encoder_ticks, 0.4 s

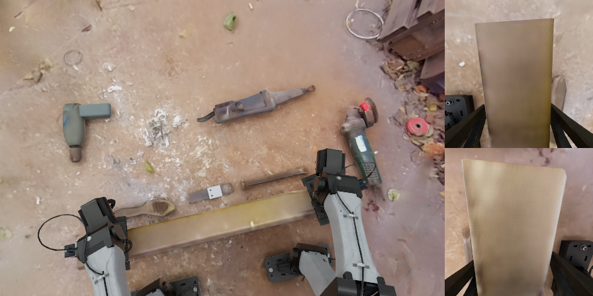R joints -22 69 42 -61 13 64, 155 -302 83, -4 -22 -98, -100 -6 6, 92. L joints 18 68 42 -60 -16 -69, 165 303 88, -2 29 -96, 100 -4 -3, 91. Camera 99 10 949, 31 -7 -95, -23 -97 0
1799,2832,2530,1355,2191,2780,92,2250,2826,2531,1370,1862,1261,91

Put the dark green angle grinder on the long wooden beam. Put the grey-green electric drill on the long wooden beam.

1737,2835,2700,1241,2160,2629,92,2274,2879,2715,1276,1915,1384,92
